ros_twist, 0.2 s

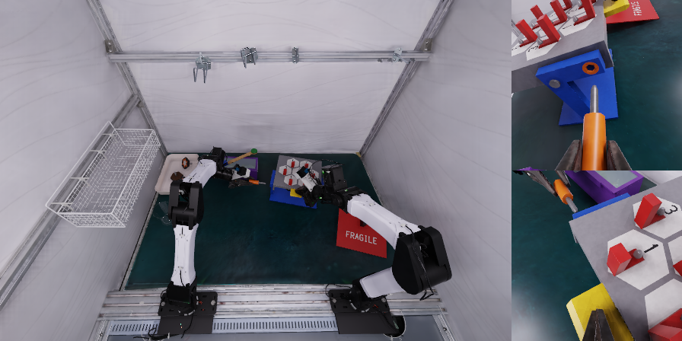R 368 -119 177, 50 60 -63, 75 -66 -3, 0. L 455 80 143, -5 -92 -39, -91 20 -36, 19. Camera -133 64 887, 66 -1 -75, -2 -100 0

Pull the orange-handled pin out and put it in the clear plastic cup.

right_twist: {linear: {x: 0.039, y: -0.014, z: 0.096}, angular: {x: 0.06, y: -0.08, z: 0.05}}
right_gripper: {position: 0.000}
left_twist: {linear: {x: -0.040, y: 0.113, z: -0.007}, angular: {x: 0.65, y: 0.06, z: 0.23}}
left_gripper: {position: 0.006}
